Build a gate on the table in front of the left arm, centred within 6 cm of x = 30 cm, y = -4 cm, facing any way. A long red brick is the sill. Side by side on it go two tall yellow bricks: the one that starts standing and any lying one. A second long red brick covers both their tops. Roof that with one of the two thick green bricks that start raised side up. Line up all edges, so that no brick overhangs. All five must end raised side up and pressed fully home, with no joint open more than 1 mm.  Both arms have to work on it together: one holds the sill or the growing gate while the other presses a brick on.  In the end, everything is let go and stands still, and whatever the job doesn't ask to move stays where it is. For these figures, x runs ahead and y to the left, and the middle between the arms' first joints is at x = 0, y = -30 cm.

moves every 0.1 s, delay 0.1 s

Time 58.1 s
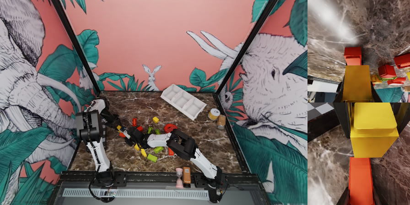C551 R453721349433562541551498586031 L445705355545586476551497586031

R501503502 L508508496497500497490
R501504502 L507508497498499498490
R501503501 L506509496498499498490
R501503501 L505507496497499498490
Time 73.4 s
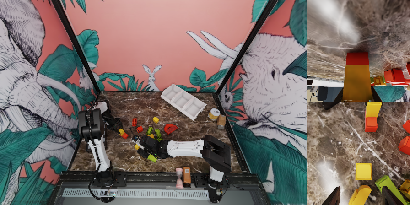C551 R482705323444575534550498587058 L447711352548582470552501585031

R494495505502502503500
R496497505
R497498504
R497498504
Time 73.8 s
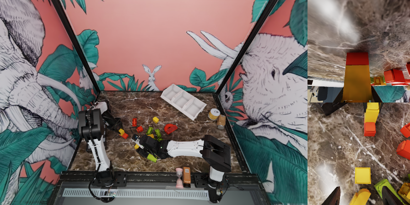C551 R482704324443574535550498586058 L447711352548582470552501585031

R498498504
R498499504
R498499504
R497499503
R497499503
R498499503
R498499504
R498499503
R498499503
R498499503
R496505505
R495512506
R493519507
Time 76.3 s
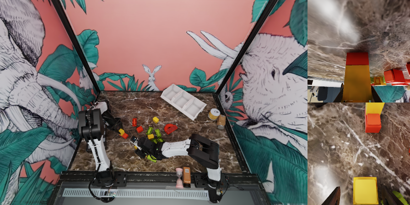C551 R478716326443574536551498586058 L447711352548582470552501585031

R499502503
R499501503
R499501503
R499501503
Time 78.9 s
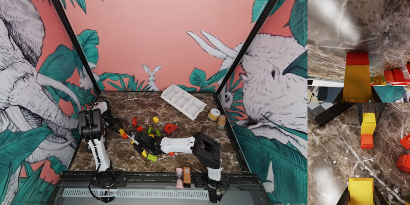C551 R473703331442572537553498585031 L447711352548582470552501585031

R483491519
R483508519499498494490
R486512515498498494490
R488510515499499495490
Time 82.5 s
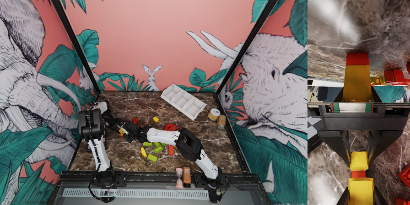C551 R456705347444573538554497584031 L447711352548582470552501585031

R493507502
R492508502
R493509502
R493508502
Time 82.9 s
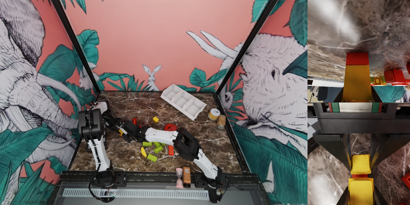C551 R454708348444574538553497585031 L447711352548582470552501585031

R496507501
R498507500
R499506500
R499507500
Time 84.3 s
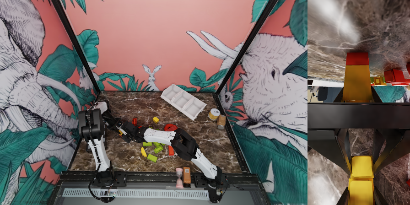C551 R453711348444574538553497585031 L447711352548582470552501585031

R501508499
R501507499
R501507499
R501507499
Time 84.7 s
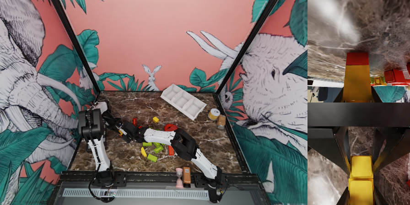C551 R453711349444574538553497585031 L447711352548582470553501585031

R501507499
R501507499
R501507499
R500506498
R500505498
R500504499
R501503499
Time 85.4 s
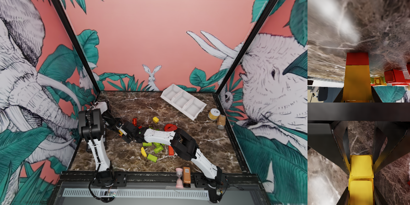C551 R453712349444573538553497585031 L447711352548582470552501585031

R501503499
R501503499
R501503499
R501503499
R501503499
R501503498
R501503498
R501503499
R501506499499500500490
R501509499498499500490
R502510499
R502512499
R503514498
R503514498
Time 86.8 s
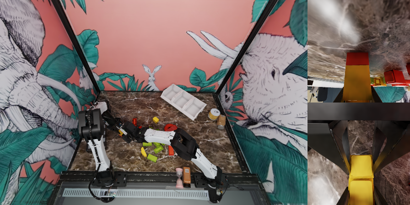C551 R453712349442573537552498585031 L447711353548583470552501585031

R503514498
R503514498
R503514498
R504514498
R504514498
R503514498
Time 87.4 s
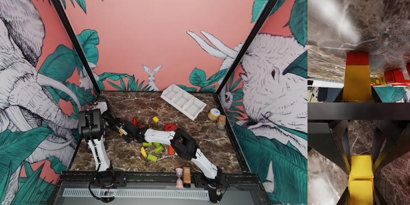C551 R453712349442572537552498585031 L447711353548583470552501585031

R503514498
R504514498
R504514498
R504514498
R504514498
R503514498
R504514498
R504514498
R502502499499500499533
R500490499500500500533
R500485499500500500527
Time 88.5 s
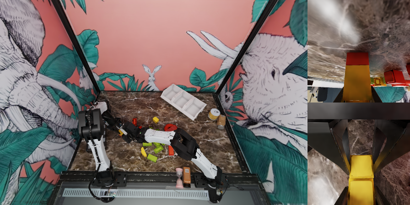C551 R453712349442572537552498585048 L447711353548583470552501585031

R500477500
R500472500
R499467501
R500454500
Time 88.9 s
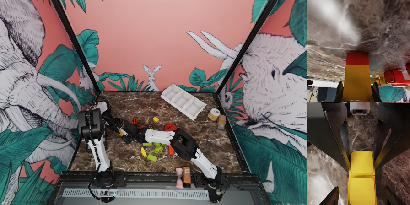C551 R454713348443574536552498585062 L447711353548583470552501585031

R502442499501500503500
R511433499501502503500 L501498500500501499527
R519422500502504504500 L501496500500501499527
R516428502503504505500 L500496500500501499523
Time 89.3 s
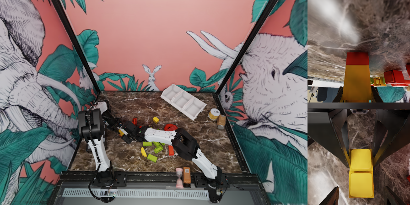C551 R455709347445576535552498585062 L447711353548583470552501585044

R515441502502504504500 L500495500
R527460503501507501500 L500493500
R541471503499510498500 L500490500
R549469505499511498500 L500489500
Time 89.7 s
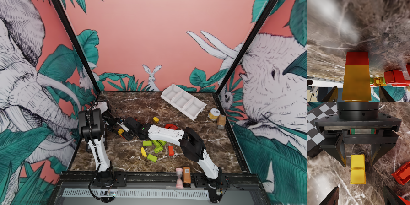C551 R459699347444575537554499584062 L447711352548582470552501585056

R550461509501513500500 L500487500
R549458510502513502500 L500486501
R550463508502513502500 L499485502
R536468506502510502500 L499486503
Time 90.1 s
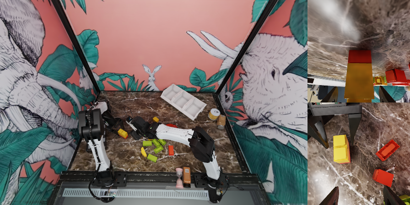C551 R476696348452578540563498578062 L447710351548582468552503585056

R536471507501511502500 L498483505
R539473507501511502500 L497481506503501500500
R549475507501513501500 L496478507503501500500
R538472507502510502500 L496481506503501500500
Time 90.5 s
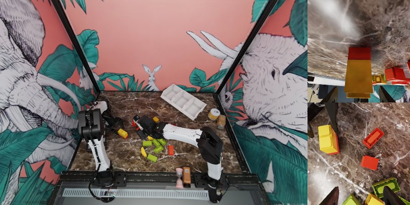C551 R485696349457580542568499573062 L447708352548582468552503585056

R536471508502510502494 L501479503503504501500
R539474506502511501494 L507478500504506502500
R548478506501512500500 L511475500505508503500
R539478505501510500500 L509476501505506503500
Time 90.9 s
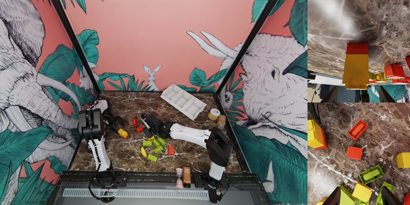C551 R498694350462581546575499566057 L449706352545582466556504583056

R539478506501510501500 L516476499507507504500
R541480505501510501500 L523478497508509505500
R550482504501512500500 L531480494508511506500
R538480504501510500500 L524484495507508505500
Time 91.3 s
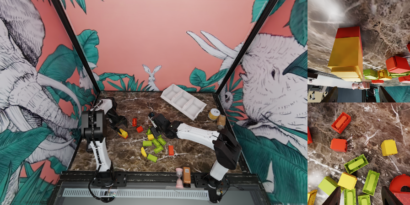C551 R508694352466582547580499560057 L455703351540585465563503577056

R537480504502510501500 L523489496507507505500
R540482503501510500500 L524492496508507505500
R550485503500511499500 L532492494510509506500
R539482504501509500500 L526490498509507504500
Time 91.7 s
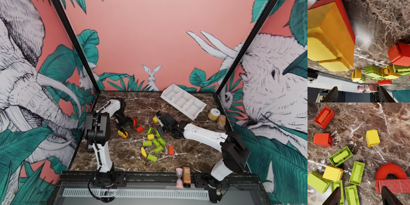C551 R520694353472583549585498552057 L465703347531588463572504569056

R538483502501509500500 L526491499510507504500
R540486501500509500500 L526493500511507504500
R548489500499510499500 L533493497512509504500
R538487501500508500500 L527491499510507503500
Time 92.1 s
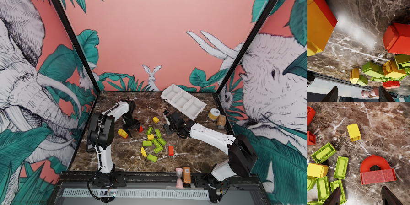C551 R534694355478584550591498542057 L477704342521591464581505558056

R536487499500507500500 L526492501511507502500
R537488499500507500500 L527493501511507503500
R545489499499508500500 L534493499512510503500
R536488499500507499500 L528492500510507501500
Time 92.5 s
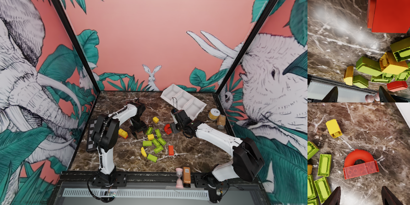C551 R543694356483585550594499534057 L485704339514593467586505551056

R535488498500506499500 L528492503511507500500
R536490497499505499500 L530493505512507501500
R545491498499507499500 L538494503513510501500
R535489497499505499500 L533493504511508500500
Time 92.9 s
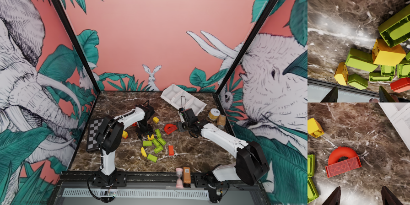C551 R555695358488586550597499525057 L494705335508596471591505540056

R532489496499504499500 L532496505511507500500
R533490496499504499500 L533499505511507501500
R539491497499506499500 L539499503512509501500
R540491497499506499500 L546499500512512500500
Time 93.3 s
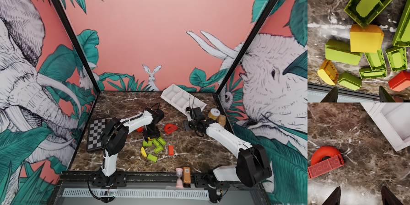C551 R569695359493587549599499515057 L506706331502598479596504527056

R535491496499505499500 L546499501513512500500
R529491495500503499500 L541498503512510499500
R525492494500503499500 L540498503512509499500
R522493494500502499500 L536497504511509499500
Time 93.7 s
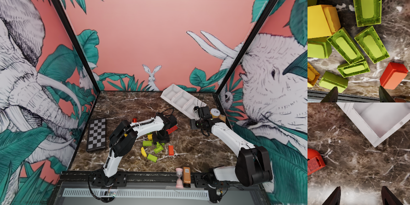C551 R579696360497588547600499507057 L519708326498599487599504513056

R517492495 L532497506510507498500
R515492495500501499500 L528496506509506498500
R512493495 L523495506508505498500
R510493495500500499500 L522494507508504498500
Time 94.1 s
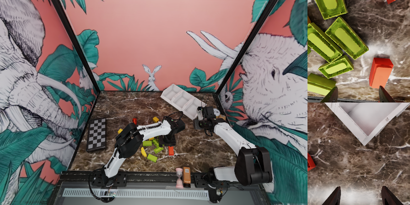C551 R584697360499588547600499505057 L526709324497600492600504505056

R508494495 L518494507507503498500
R506494495500500500500 L516494507506503498500
R505495495 L514494507505502498500
R505496495 L514494507505502497500
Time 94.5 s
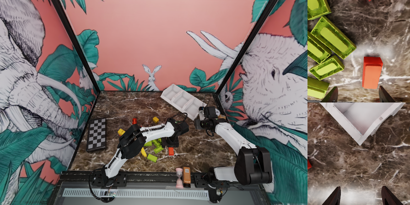C551 R586697360499589546600499503057 L530710323496600496600504501056

R504496496 L514493506505503497500
R503495497 L514493506505503498500
R502494497 L515493507505503497500
R501493497 L512493507504502498500
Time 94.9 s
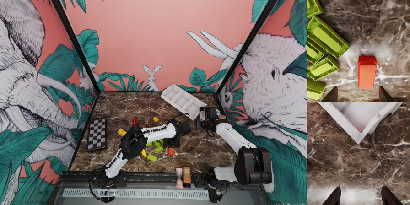C551 R587698359499589546600499503057 L532710323497600498600503499056

R501494497 L508493507504501498500
R501493497 L507493508504501498500
R501493497 L506493508503501498500
R501493497 L506493508503501498500
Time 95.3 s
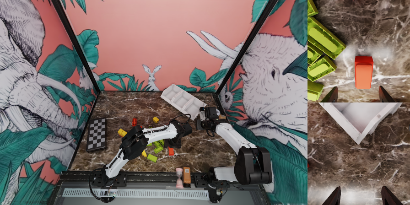C551 R587698359499589546600499503057 L533710323497600499600503498056

R501493497 L506493507503501498500
R501493497 L506493507503501498500
R502494497 L506493507503501498500
R501494497 L506492507503501497500
R501493498 L506493507503501498500
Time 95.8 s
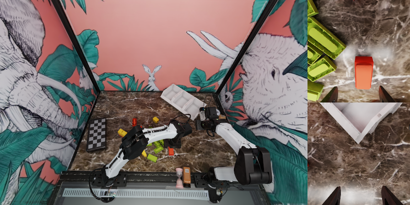C551 R587698359499589545600499504057 L533710323497600499600503498056

R500493498 L505493507503501498500
R500493499 L505493507503501498500
R500493499 L504494506
R500493499 L504495505
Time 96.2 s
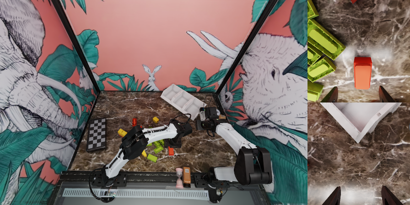C551 R587698359499589545600499504057 L534710323497600500600503498056

R500493499 L505495505
R500493499 L504495504
R500493499 L504496504
R500494500 L503496503
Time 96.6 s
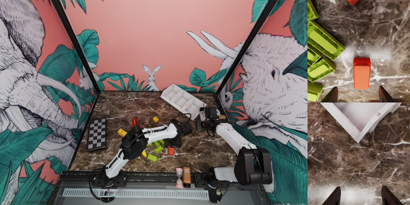C551 R587698359499589545600499504057 L534709324497600501600503498056

R500496500 L503496503
L503496503
L503496503
R500498501 L503496503
R500498501 L503496503
R500498502 L503497503
R500498502 L502497503
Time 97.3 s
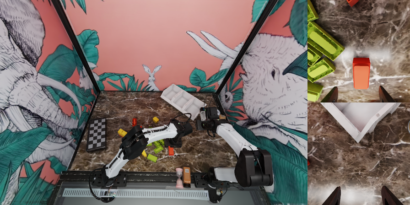C551 R587697358499589546600499504057 L535709324498600501600502498056

R500498502 L501499502
R500498502
R500498502 L501499501
R500498502
R500498502 L501499501
hold
L501499501
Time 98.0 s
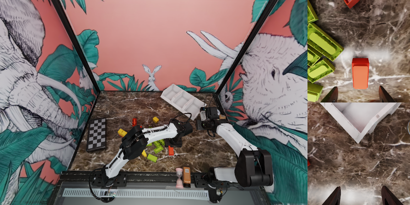C551 R587696359499589546600499504057 L535709324498600501600502498056

L501499501
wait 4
L501506499
L501512498
L502520496
L500526495
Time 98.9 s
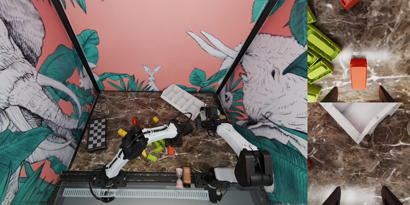C551 R587696359499589547600499504057 L536709325499600502600501497056

L499527495
L499524496
L499520498
L499518498
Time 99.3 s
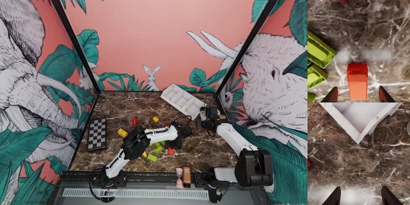C551 R587696359499589547600499504057 L536715324499600502600501496056

L498517498
L497515497
L497515497
L497516497
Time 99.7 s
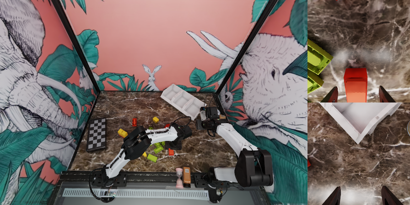C551 R587696359499589547600499504057 L536718324500600502600500496056

L496516497
L495514497
L495510497
L496508497
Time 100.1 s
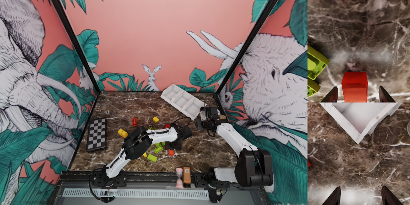C551 R587696359499589547600499504057 L536720324500600502600500496056

L495508497
L495508497
L495508497
L495508497
L495508497
L495508497
L495508497
L495508497
L495508497
L495508497
L495507497
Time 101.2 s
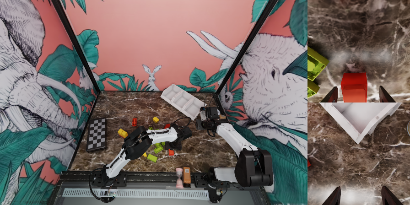C551 R587696359499589547600499504057 L536720324500600503600500496056

L497505497
L499502499
hold
hold
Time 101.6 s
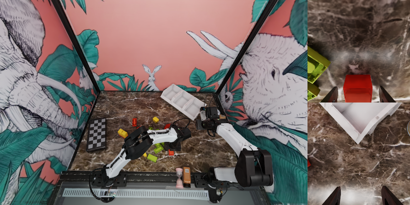C551 R587696359499589547600499504057 L535722323498600502600502496056

L500500499499500500460
L500500499499500500460
L500500499499500500463
L500500499500500500471
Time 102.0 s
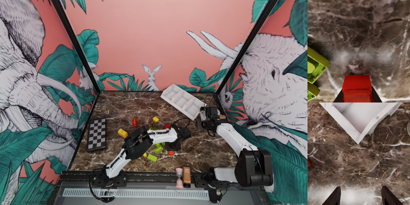C551 R587696359499589547600499504057 L535722323498600502600502497031

L500500499500500500471
L500500499500500500471
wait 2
R496495499503497500500 L499488500
R492490499505494500500 L498477500
R484485498509490501500 L491465502500496500490
R477481497513486502500 L485453506500493498490
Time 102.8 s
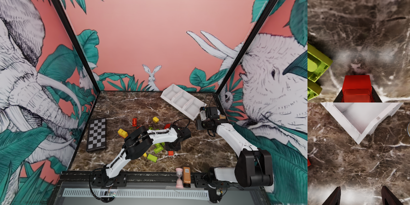C551 R587695359498588548600498507057 L534721323496600501600504497031

R477484497512487502500 L486452507501493497490
R472488497512486503500 L478452512502490496490
R468491498512486503500 L469458514502487496490
R464492496512485504500 L462464514501485498490
